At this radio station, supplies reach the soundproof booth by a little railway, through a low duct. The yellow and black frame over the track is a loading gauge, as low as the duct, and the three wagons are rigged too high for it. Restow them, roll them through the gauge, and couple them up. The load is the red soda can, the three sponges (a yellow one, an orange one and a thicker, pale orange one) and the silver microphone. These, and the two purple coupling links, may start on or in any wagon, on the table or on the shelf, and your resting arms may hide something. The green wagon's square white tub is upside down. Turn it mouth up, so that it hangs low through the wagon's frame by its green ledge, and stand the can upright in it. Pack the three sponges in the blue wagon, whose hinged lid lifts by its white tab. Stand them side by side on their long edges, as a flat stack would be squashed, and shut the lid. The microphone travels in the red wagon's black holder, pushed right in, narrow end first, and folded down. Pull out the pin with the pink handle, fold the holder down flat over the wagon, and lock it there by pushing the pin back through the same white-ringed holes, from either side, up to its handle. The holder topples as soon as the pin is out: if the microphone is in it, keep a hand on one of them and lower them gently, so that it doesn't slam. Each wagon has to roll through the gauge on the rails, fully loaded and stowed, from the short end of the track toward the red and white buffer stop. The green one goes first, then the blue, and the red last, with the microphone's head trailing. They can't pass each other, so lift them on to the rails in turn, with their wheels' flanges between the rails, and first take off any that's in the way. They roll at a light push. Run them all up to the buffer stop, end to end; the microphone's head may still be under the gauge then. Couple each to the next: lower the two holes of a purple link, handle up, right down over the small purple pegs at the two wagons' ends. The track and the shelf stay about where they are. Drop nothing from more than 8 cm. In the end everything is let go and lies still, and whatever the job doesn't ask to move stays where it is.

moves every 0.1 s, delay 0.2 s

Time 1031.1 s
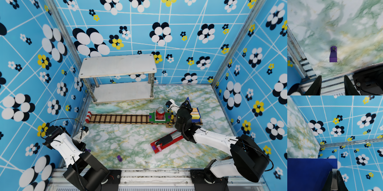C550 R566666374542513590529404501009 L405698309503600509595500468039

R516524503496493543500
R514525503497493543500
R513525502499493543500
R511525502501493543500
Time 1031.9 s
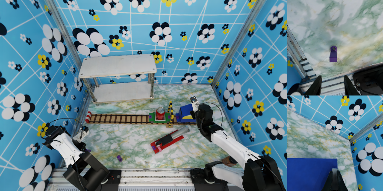C550 R586676375519542589590456502009 L405698309503600509595500468039

R499520503504494531500
R499523503502495525500
R502527501501497520500
R499519501501497513500
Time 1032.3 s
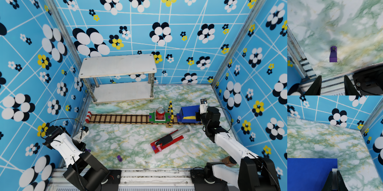C550 R592684374507547588599486500009 L405698309503600509595500468039

R496511501501497507500
R495506501501497502500
R496505500501497500500
R496505500501497500525
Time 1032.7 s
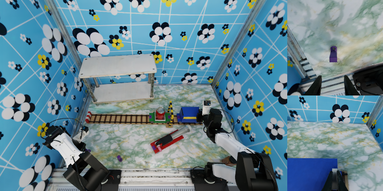C550 R593687374502547588600497499009 L405698309503600509595500468039

R496505500501497500525
R497502501502498500515
R499497503503499499500
R500497503
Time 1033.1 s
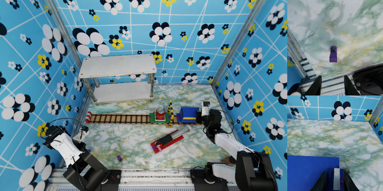C550 R592689373500548587600498501033 L405698309503600509595500468039

R501497502
R501497501
R501498501
hold
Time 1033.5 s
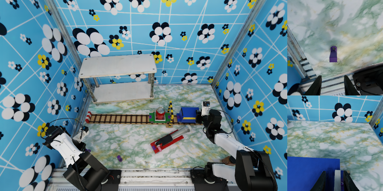C550 R592688374500547588600498501033 L405698309503600509595500468039

hold
hold
hold
R494513476490497503500
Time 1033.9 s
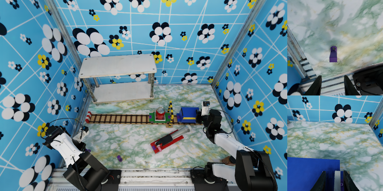C550 R592688374500547589600498501033 L405698309503600509595500468039

R488527452479495506500
R489509451474493512500
R492490460472492517500
R500475478469494523491
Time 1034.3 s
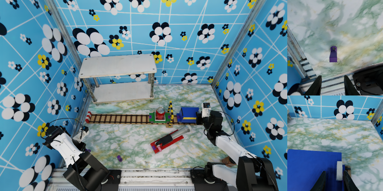C550 R590689366495554584600501505033 L405698309503600509595500468039

R501466487468494527491
R503483490463493530488
R503501488459492532493
R503523487458492533489
